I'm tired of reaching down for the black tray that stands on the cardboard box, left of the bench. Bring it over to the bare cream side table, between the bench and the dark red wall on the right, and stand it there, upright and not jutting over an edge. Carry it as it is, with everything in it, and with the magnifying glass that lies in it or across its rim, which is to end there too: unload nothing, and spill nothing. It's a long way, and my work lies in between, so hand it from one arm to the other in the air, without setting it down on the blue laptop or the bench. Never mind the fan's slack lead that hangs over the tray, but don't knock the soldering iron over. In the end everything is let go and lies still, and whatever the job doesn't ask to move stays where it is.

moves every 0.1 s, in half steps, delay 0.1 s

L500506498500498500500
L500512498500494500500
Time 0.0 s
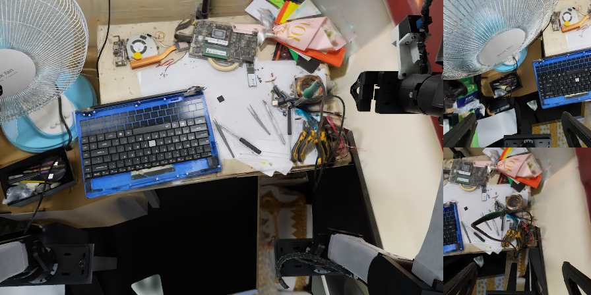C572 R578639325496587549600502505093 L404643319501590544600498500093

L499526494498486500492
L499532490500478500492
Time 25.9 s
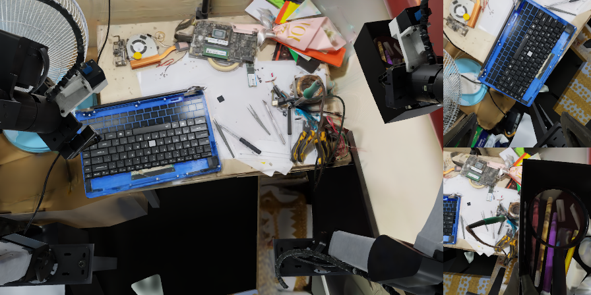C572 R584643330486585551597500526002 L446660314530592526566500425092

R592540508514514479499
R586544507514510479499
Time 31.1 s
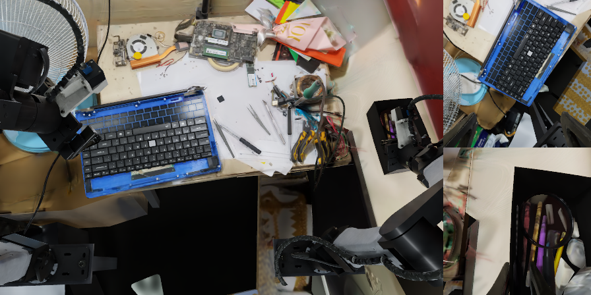C572 R618707323499582558598488519023 L446660314530592526566500425092

R483448454495502511500
R482430448495500511500
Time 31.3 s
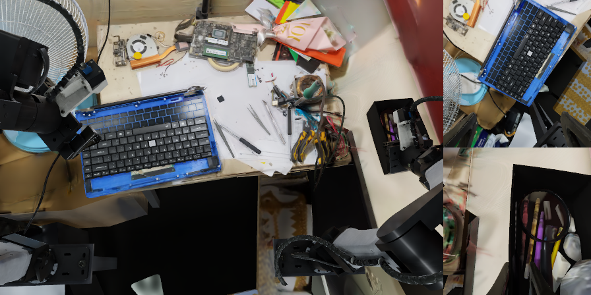C572 R619704320500582557598488518023 L446660314530592526566500425092

R478410447495500511520
R471398449494498513520
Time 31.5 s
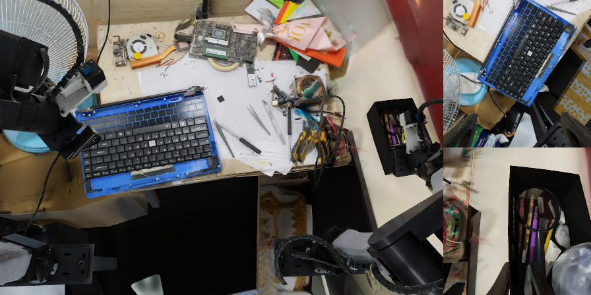C572 R621698317502582558598486516033 L446660314530592526566500425092

R458400457494496517538
R448410462492496521528
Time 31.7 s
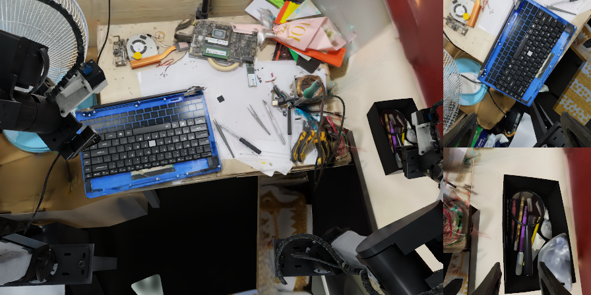C572 R622688315505581559597482516056 L446660314530592526566500425092

R441432469491496525532
R443444472491498525518
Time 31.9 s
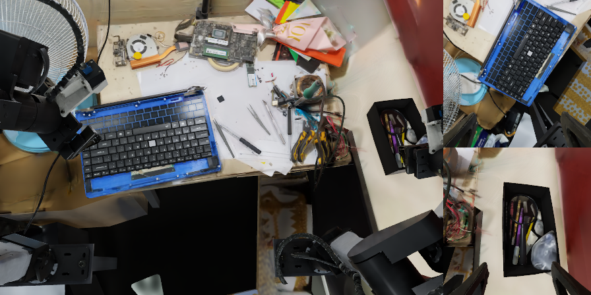C572 R621683314504581558597483517074 L446660314530592526566500425092

R449462474493498523515
R454470479494500521506
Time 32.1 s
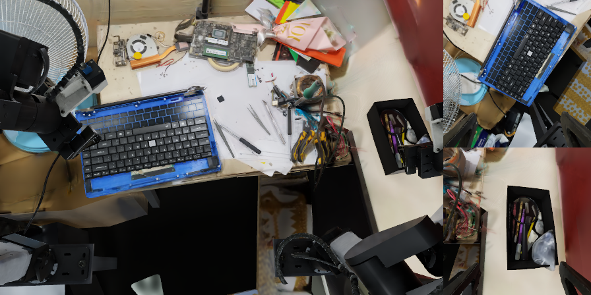C572 R620679313503582558597484518089 L446660314530592526566500425092

R458482483496500520500
R463486488496500518500
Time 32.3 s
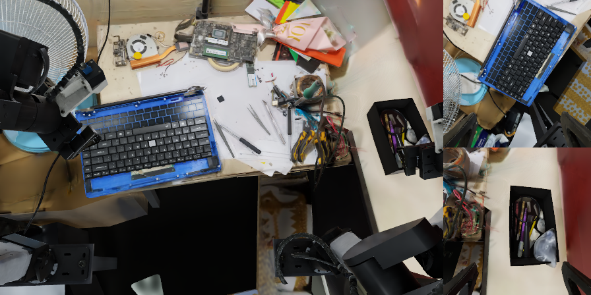C572 R619677312502582557597486518093 L446660314530592526566500425092

R467488490498500516500
R469488491498500516500
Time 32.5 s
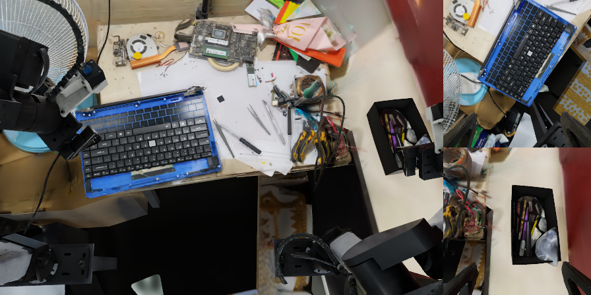C572 R618677311501583556597487518093 L446660314530592526566500425092

R471486493498500514500
R471486493498500514500
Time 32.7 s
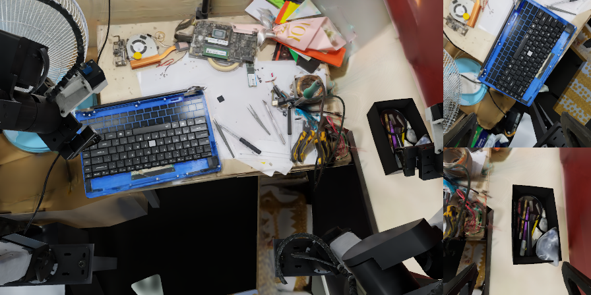C572 R618677311500583556598487518093 L446660314530592526566500425092

R473488493498500514500
R477496493499500512500
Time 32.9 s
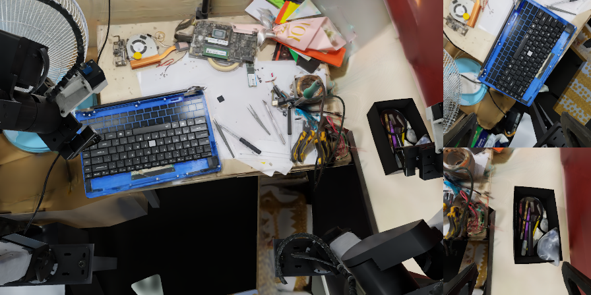C572 R617675311499582557598489518093 L446660314530592526566500425092

R483502494497500510500
R489504495497502508500
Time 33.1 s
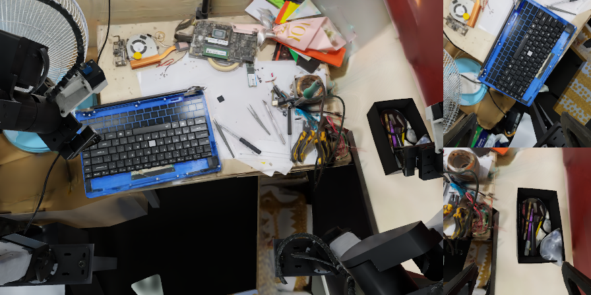C572 R616675311497582556598491519093 L446660314530592526566500425092

R496502498
hold
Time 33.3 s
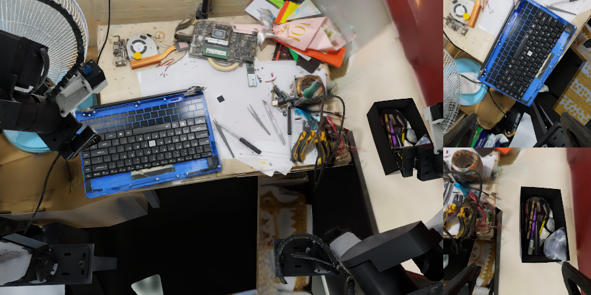C572 R614676310495583556598494518093 L446660314530592526566500425092

hold
hold
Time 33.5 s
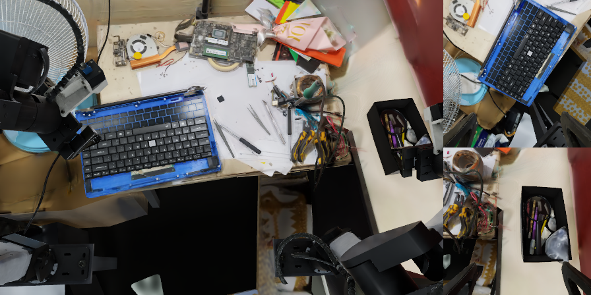C572 R614676310495583556598494518093 L446660314530592526566500425092

hold
hold
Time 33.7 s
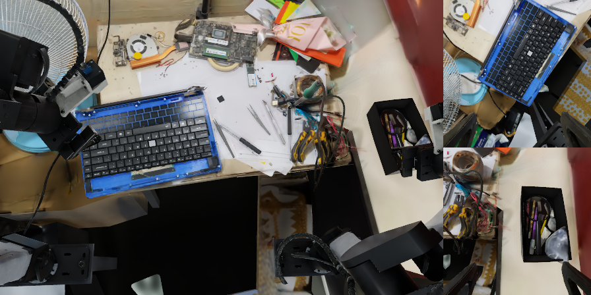C572 R614675310495583556598494518093 L446660314530592526566500425092

hold
hold
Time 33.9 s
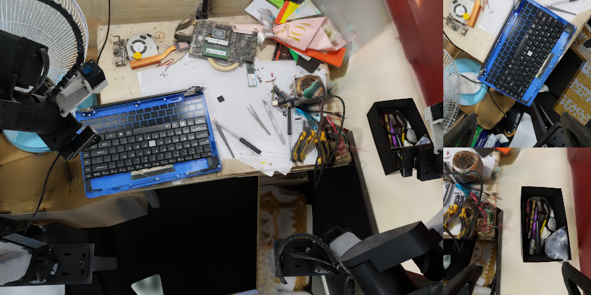C572 R614675310495583556598494518093 L446660314530592526566500425092

hold
hold
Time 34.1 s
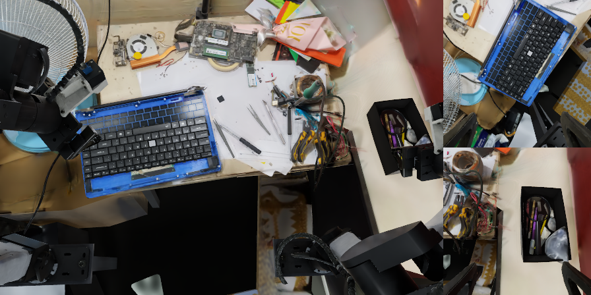C572 R614675310495583556598494518093 L446660314530592526566500425092

hold
hold
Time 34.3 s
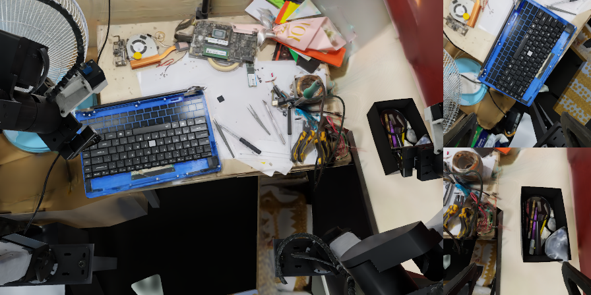C572 R614675310495583556598494518093 L446660314530592526566500425092

hold
hold
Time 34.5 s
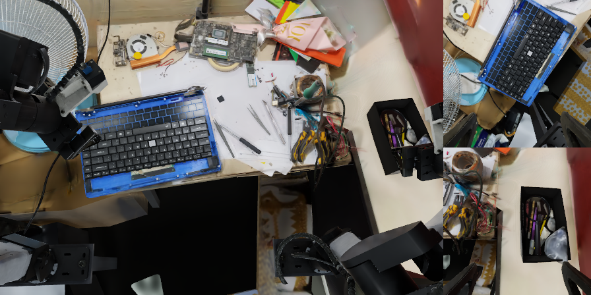C572 R614675310495583556598493518093 L446660314530592526566500425092

hold
hold
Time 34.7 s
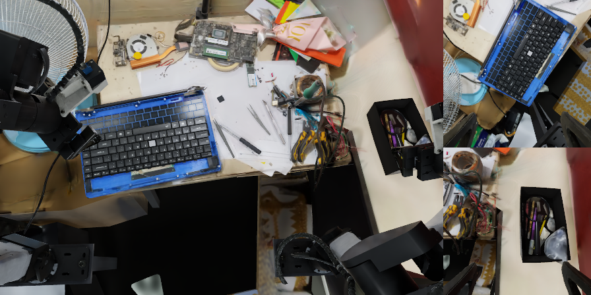C572 R615675310495583556598493518093 L446660314530592526566500425092

done
